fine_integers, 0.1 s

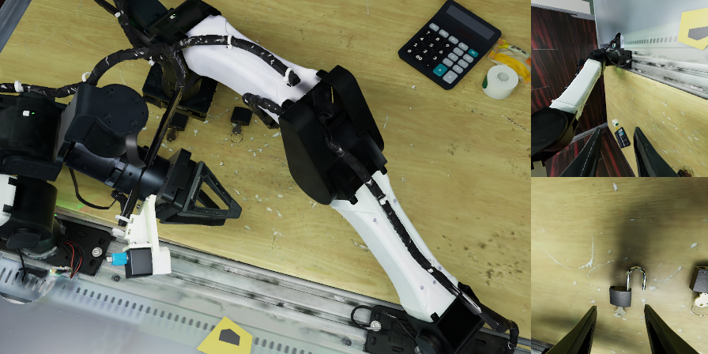R 258 168 48, 11 21 -97, 1 -98 -21, 56. L 45 16 193, -1 -88 -48, 3 48 -88, 36. Camera -207 -111 854, 42 12 -90, 27 -96 0
25830,16762,4775,-29296,6,-1599,5604,4460,1574,19255,479,27000,-15959,3565

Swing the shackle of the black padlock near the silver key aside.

25763,16839,8778,-28539,-6,-2209,5620,4520,1477,19639,532,26762,-16118,3600
